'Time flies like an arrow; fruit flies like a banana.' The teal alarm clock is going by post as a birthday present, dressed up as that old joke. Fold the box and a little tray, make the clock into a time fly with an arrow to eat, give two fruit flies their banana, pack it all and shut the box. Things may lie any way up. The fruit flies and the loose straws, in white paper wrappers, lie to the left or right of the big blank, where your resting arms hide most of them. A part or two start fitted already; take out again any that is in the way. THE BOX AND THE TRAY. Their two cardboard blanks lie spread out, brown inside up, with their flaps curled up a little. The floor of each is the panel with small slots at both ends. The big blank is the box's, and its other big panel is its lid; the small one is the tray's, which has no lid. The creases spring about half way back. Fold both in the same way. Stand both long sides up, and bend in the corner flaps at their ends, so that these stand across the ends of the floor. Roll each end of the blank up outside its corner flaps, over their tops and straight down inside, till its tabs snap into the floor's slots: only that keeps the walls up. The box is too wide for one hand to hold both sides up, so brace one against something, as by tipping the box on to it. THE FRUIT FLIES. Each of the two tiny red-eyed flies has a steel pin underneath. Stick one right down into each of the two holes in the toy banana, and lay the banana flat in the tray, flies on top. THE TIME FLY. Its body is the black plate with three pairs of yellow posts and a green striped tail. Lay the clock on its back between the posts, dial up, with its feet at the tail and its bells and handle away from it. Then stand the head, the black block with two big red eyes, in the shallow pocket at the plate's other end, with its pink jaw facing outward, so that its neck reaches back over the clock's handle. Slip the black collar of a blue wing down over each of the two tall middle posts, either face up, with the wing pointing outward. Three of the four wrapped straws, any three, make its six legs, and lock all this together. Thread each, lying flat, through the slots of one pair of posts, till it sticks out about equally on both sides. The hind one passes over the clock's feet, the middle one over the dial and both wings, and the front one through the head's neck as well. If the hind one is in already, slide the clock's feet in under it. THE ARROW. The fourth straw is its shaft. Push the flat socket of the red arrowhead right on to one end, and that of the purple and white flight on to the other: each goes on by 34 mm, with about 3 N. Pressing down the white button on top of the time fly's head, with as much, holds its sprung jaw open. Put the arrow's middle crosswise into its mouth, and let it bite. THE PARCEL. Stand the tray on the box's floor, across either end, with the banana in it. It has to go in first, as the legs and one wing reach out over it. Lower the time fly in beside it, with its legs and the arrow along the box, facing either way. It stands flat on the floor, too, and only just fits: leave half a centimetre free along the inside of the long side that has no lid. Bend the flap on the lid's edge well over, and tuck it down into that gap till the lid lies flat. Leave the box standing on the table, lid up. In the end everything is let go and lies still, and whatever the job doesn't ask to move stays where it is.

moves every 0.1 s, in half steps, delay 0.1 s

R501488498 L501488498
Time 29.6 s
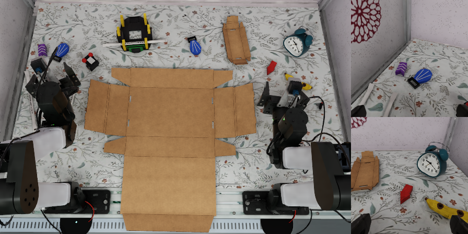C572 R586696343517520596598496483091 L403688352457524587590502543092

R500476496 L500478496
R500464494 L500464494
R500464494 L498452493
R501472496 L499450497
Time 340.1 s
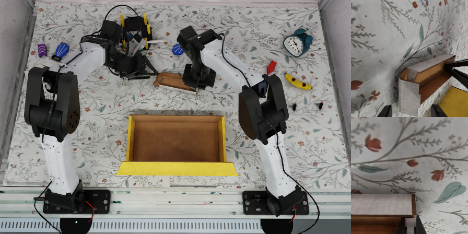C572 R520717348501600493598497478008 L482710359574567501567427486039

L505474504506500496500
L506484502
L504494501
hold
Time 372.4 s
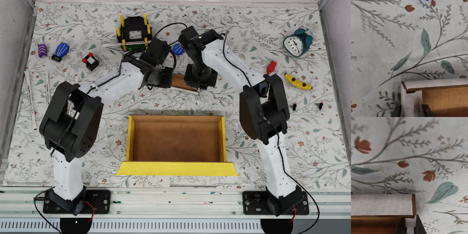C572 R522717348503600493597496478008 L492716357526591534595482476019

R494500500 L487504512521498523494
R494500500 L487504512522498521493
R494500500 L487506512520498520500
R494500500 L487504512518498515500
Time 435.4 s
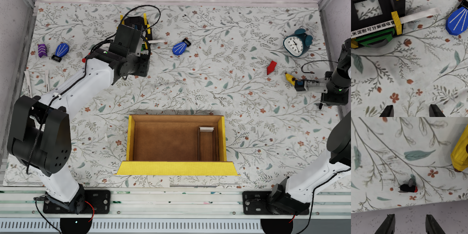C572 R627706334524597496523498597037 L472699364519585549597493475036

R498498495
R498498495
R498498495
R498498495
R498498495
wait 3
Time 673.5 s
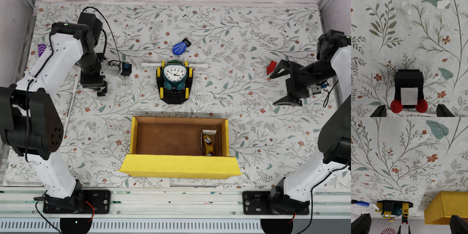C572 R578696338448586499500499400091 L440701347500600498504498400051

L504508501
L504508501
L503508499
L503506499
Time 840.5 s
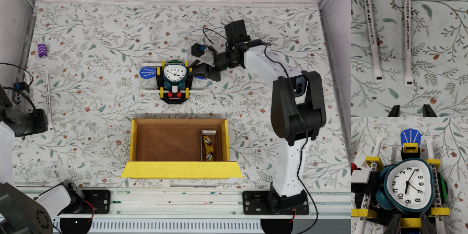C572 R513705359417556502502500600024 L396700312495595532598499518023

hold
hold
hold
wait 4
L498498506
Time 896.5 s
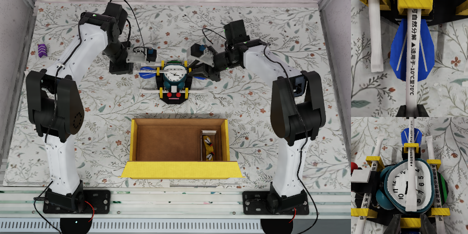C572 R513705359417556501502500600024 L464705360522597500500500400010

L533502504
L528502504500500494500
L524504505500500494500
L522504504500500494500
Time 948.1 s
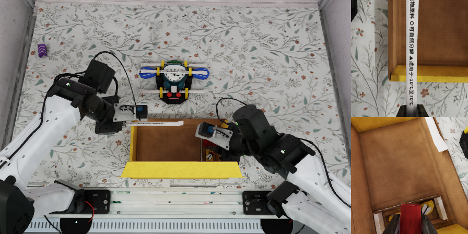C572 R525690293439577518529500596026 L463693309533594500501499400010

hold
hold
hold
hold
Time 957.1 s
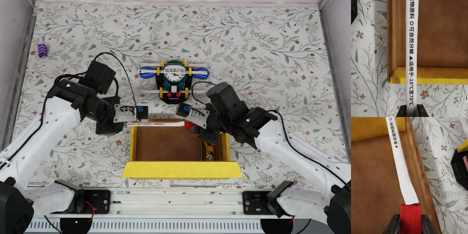C572 R511696308440579514524501597026 L464693309534594500500500400010

R479482511503484503500
R479484505503480503500
R479484505501480503500
R483484504501484503500
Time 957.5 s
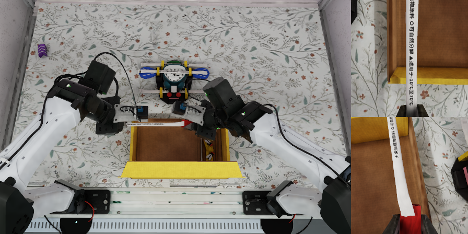C572 R509696310439579511518500598026 L464693308534594500500500400010

R489484502501490503500
R491484501501494503500
R493484502
R493484502
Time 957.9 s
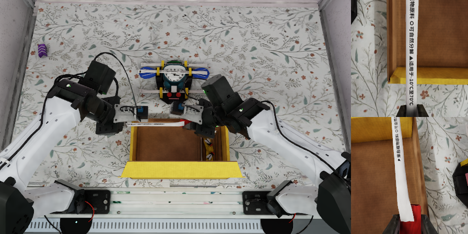C572 R508696310439579508513500599026 L464693308534594500500500400010

R493484502
R493484502
R493484502
R493486502
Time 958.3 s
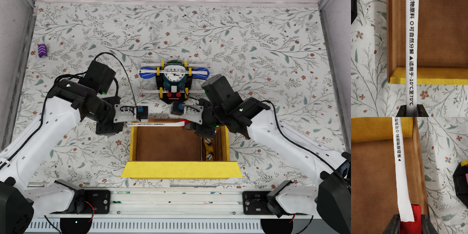C572 R508695310439579508512500599026 L464693308534594500500500400010

R492488503
R493490502
R492490503
R493490502
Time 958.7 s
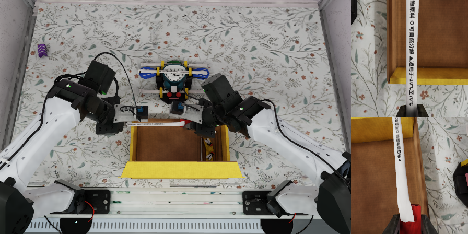C572 R508695310439579507512500599026 L464693308534594500500500400010

R493490502
R492492503
R492492503
R492492503
R493492502
R493492502
R493492502
R493494502
R493494502
R495494502
R495494502
R495494502
R495494502
R495494502
R495494502
R495496502
R495496502
R497496501
R497498501
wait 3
R500500500
R511500500
R521500501
R528500500
R533502498
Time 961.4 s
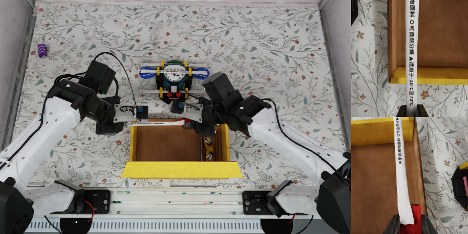C572 R508693311437577507511500599026 L464693309534594500500500400010

R535504492
R537510488498500495500
R539514487496502494500
R538516484494500493500
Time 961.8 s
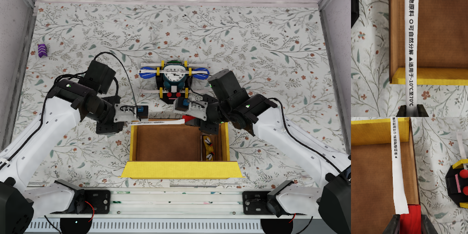C572 R510692312436576509511498599026 L464693309534594501500501400010

R537518482493500491500
R531520480493500491500
R526520478493500491500
R523520479493502491500
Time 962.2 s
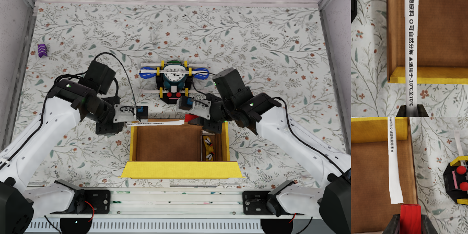C572 R512691313435576509511498599026 L464693308534594500500500400010

R525520479493502491500
R525520479493502491500
R525522479493502491500
R523522479493502491500
R523522479493502491500
R524522481493502491500
R525522479493502491500
R524522481493502491500
R524522481493504491500
R524524481491504490500
R533494463492508493500
R542464445492512493500
R556464425492518493500
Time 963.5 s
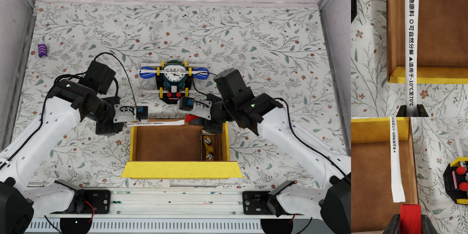C572 R513689312434575509511497599026 L464693308534594500500500400010

R560486420491522490500
R559522422486524486500
R554542437481524482500
R547552456484522481500
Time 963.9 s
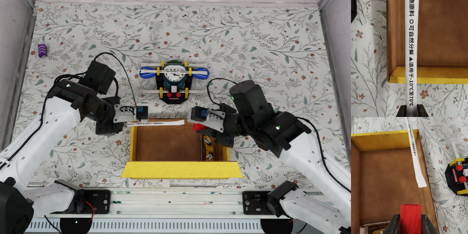C572 R517680302432571515517495598026 L464693308534594500500500400010

R542556469487520482500
R538560474489516483500
R534554479492516486500
R529546485496514488500
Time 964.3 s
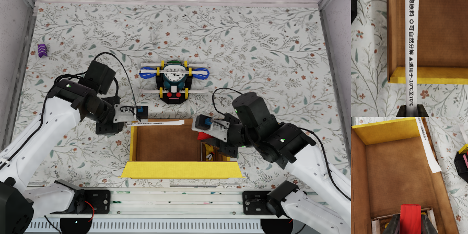C572 R521684297434574515522499598026 L464693308534594500500500400010

R526542487498512489500
R526540488498512489500
R526540488498512489500
R524536492498512489500
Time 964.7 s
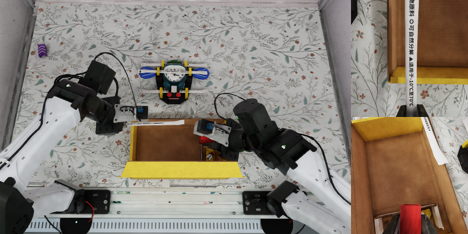C572 R522686294435574516524500597026 L464693309534594500500500400010

R521532495498510489500
R520530499498510489500
R520530499498508489500
R520532497498508489500
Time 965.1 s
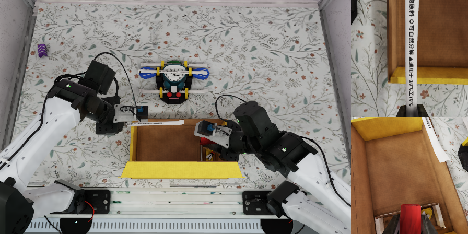C572 R522687294435574517525500597026 L464693309534594500500500400010

R520532497496508488500
R520532497496508488500
R520530497496508488500
R520530497496508488500
R520530497496508488500
R520530497496508488500
R520530497496508488500
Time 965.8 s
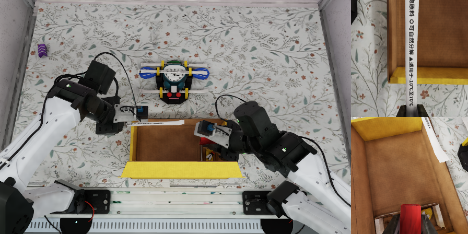C572 R522687294435574517526500597026 L464693308534594500500500400010

R519528496498506489500
R515520495499504491500
R510510495
R508504497
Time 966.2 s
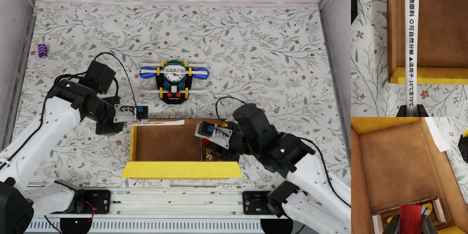C572 R524690294438576518528499596026 L464693308534594500500500400010

R506504496
R506504496
R506504496
R504504495
R504504495
R504504495
R504504495
R504504495
R505504498
R503504497
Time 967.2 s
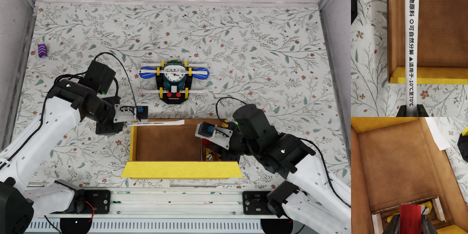C572 R524690294439577519528499596026 L464693308534594500500500400010

R503502499
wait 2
R489496513500500496500
R478490524499500491500
R478488524499500491500
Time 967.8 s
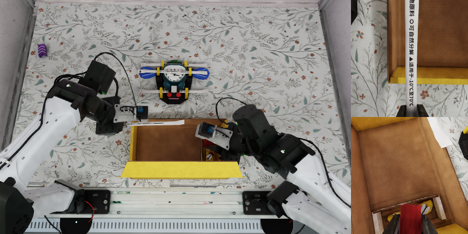C572 R524691294440578518528499596026 L464693308534594500500500400010

R473478532503500493500
R476478529503500493500
R473474531505500493500
R480480525504500495500
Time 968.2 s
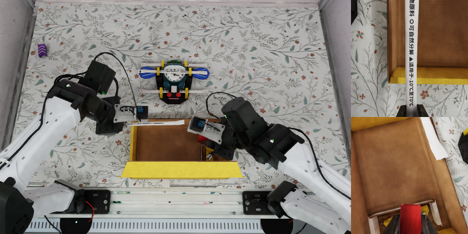C572 R521690297444581517527499596026 L464693308534594500500500400010

R484486520502502494500
R487486518
R482484519501500496500
R483484521501500496500
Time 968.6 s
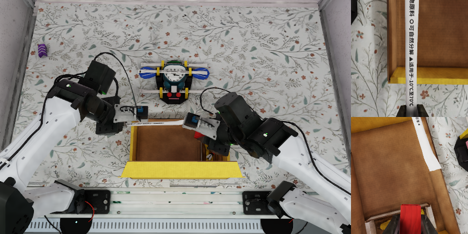C572 R519689299447583517527498596026 L464693308534594500500500400010

R482484519502500494500
R482484519
R486486514
R493488512
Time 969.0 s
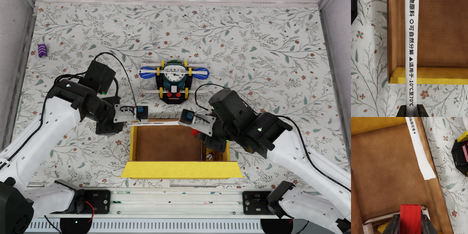C572 R517688301449584517527497596026 L464693308534594500500500400010

R495490509
R495490509
R495490509
R492490510
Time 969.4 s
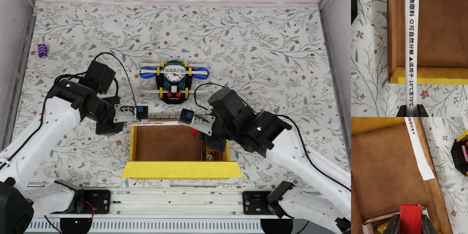C572 R517688301450585517527497596026 L464693308534594500500500400010

R492490510
R492490510
R492490510
R492490510
R495490509
R496494505
hold
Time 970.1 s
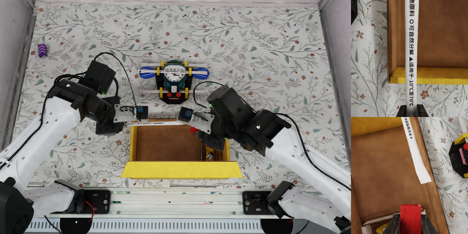C572 R516687302449584518527496596026 L464693308534594500500500400010

hold
hold
R497502507
R494506511501498503500
R490508515500496504500
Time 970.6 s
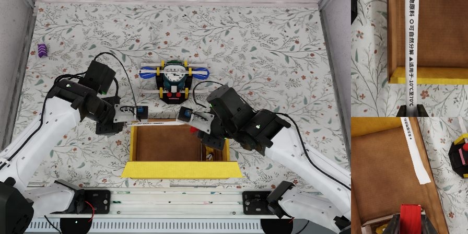C572 R516687303449584518527496596026 L464693308534594500500500400010

R487508517502494507500
R488506515502494507500
R486504514501494509500
R485504511501492509500
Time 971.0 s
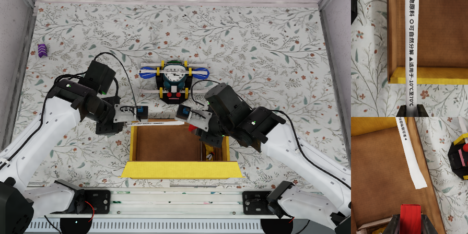C572 R515689305450585517527496596026 L464693308534594500500500400010

R487504512501492509500
R491502507501494509500
R492498503502494507500
R494498500502494507500
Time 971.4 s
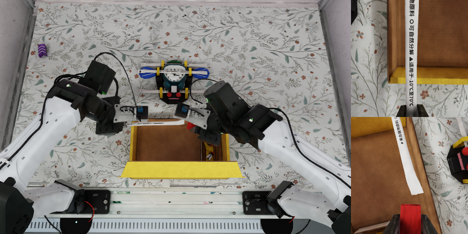C572 R513690306448584517526497596026 L464693308534594500500500400010

R496500499500496506500
R496500499500496506500
R496500499500496504500
hold
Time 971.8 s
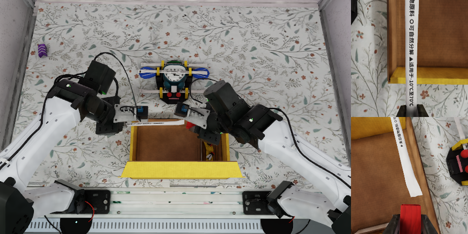C572 R513689307447583517526496597026 L464693308534594500500500400010

hold
hold
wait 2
R501502496
R501504496
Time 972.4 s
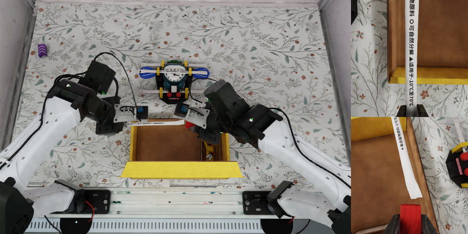C572 R512689307446582517525496597026 L464693308534594500500500400010

R503504497
R503504497
R503504497
R503504497
R503504497
R503504497
R503502497
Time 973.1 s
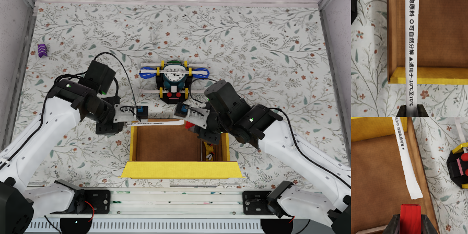C572 R512689307445582517524496597026 L464693308534594500500500400010

hold
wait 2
R499496504
R496494509
R492494514
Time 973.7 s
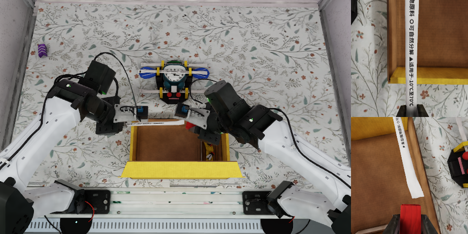C572 R513690306446582516524497597026 L464693308534594500500500400010

R487494517
R484494520
R481492521
R478490519501494503500
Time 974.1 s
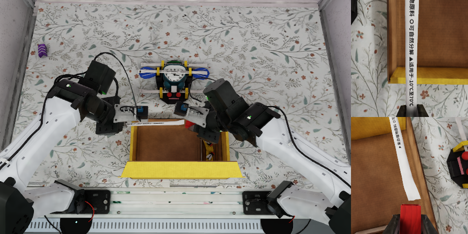C572 R512690308446583516524497597026 L464693308534594500500500400010

R476490519501488503500
R479490516501488503500
R477490510501484503500
R471488508501480503500
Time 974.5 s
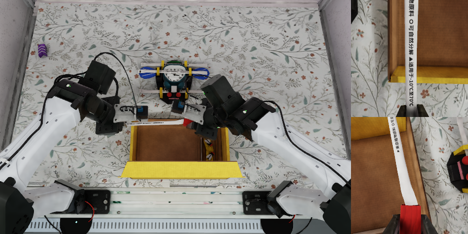C572 R511691309446583513521498598026 L463693309533594500501500400010

R469488508500478504500
R472486506502482507500 L504498500
R474482505503488510500 L507498498
R474482505503490510500 L507498498
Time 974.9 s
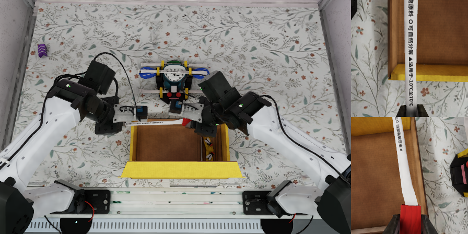C572 R510692310448585509515499599026 L463693309532595500501500400010

R474482505501492509500 L507498498
R474482505501494509500 L507498498
R474482505501494509500 L507498498
R475482503501494509500 L507498498
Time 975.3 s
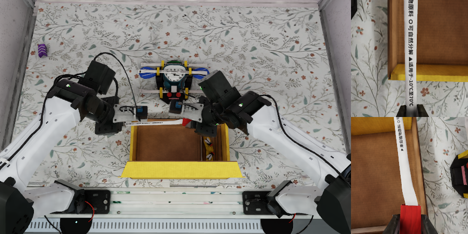C572 R510692310447585508513499599026 L463693309532595500501500400010

R474482505503494510500 L507498498
R474482505503494510500 L507498498
R475482503501494509500 L506498500
R475482503501494509500 L506498500
R474482505501494509500 L506498500
R474482505501494509500 L506498500
R474482505502490511500 L506498500
R473482505502486511500 L506498500
R473482505501482513500 L504498500
R473482505501480513500 L504498500
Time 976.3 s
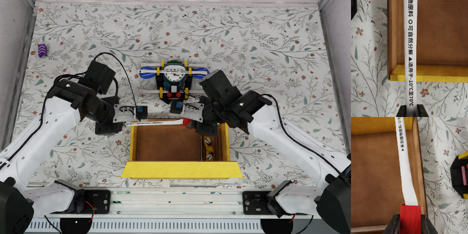C572 R510691310447584507511499599026 L463693309533595500501500400010

R471482504501478515500 L504498500
R471482504501478515500 L504498500
R471482502501476515500 L504498501
R471482502501476515500 L504498500
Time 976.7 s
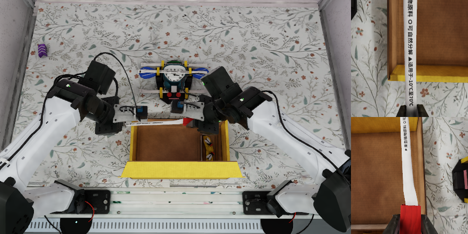C572 R511692310445583503505500600026 L463693309533595500501500400010

R471482502501480513500 L504498500
R471482502501486513500 L504498501
R471482502502490511500 L504498501
R471482502502492511500 L504498501
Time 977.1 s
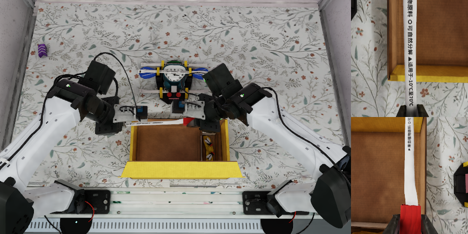C572 R511692311443583499499500600026 L463693308533595500501500400010

R471482502502492511500 L504498501
R471482502502492511500 L504498501
R471482502502492511500 L504498501
R471482502502492511500
R471482502502492511500
R471482502502492511500
R474482501502494511500 L504498500
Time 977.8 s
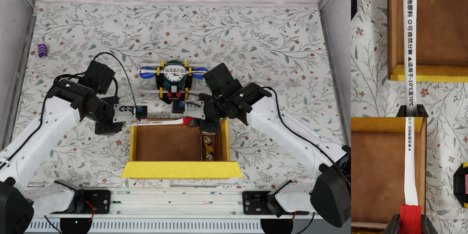C572 R510692311444583499499500600026 L463693309533594500501500400010

R475482499502494511500 L506498500
R477482500502494511500 L506498500
R477482500502494511500 L506498500
R477482500502494511500 L506498500
R477482500502494511500 L506498500
R477482500502494511500 L506498500
R477482500502494511500 L506498500
R477482500502496511500 L506498502
R477482500502496511500 L506498502
R477482500502496511500 L506498502
R472480500502496511500 L506498500
R468480501502498511500 L506498502
R463480501502498511500 L506498502
R459478502502498511500 L506498502
R461478502504498512500 L507498503
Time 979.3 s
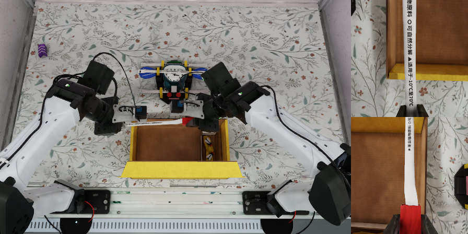C572 R510692311444583498498502600026 L462693308532595499502499400010

R463478503506498513500 L509498505505504498500
R464476504506498513500 L511498506506504496500
R464476505508496514500 L512498509506504496500
R464476505508496514500 L512498509506504496500
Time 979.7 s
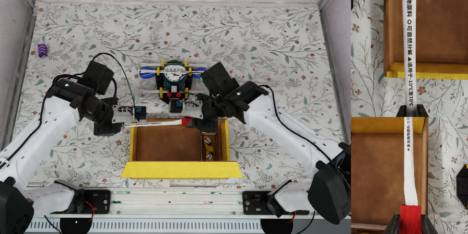C572 R509692310444583497499503600026 L462693308532595498502498400010

R464476505508496512500 L512498509506504496500
R464476505508496512500 L512496509506504496500
R464476505508496514500 L512498509506504496500
R466476506508496514500 L512498509506504496500
R466476506508496514500 L512498509506504496500
R466476506510496514500 L512496509506504496500
R466476506510496514500 L512496509506504496500
R466476506510496514500 L512498509506504496500
R500500500500500500500 L512498509506502496500
L512496509506502496500
L512496509506502496500
L512496509506504496500
L512496509506504496500
L512498509506502496500
L512496509506502496500
L512496509506502496500
L512496509506502496500
L512496509506502496500
L512496509506502496500
L512498509506502496500
L512498509506502496500
L510498508506502496500
L510498508506502496500
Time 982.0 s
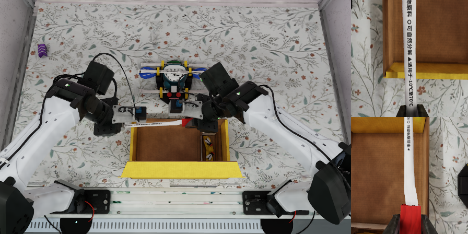C572 R510692310445583496500504600026 L462693307532595498501498400010

L509498510506502496500
L510498508506502496500
L510498508506502496500
L510496508506502496500
L510498508506502496500
L510498508506502496500
L510496508506502496500
L510498508506502496500
R500500500 L510498508506502496500
L510498508506502496500
L510498508506502496500
L510498508506502496500
L510498508506502496500
L510498508506502496500
L508498507506502496500
L508498507506502496500
L508498507505502498500
L508498507
L508498507
L508498507
L508498507
L508498507
L508498507
L508498507
R508496501504504501500 L508498507
R516490502508506501500 L508498507
R523486500510510502500 L508498507
R529484498512514502500 L506498507
R524486492513524501500 L500500506
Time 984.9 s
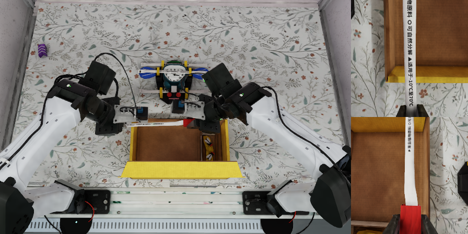C572 R511691309444583497500504600026 L463693308533594499499499400010

R519492490509530499500 L494500504
R516498491506528496500 L489502502500496504500
R516506491505532493500 L482504502499494508500
R531520492501540487500 L470510501497490514500
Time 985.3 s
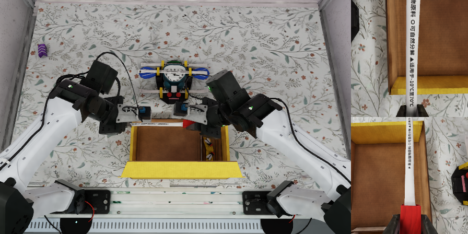C572 R510686307439579506508498600026 L468692308540592499496501400010

R533522493499536485500 L468510501499490515500
R530522505499530485500 L467510502498488516500
R526524516499524487500 L465510502496486516500
R525524520499522487500 L465510502496486516500
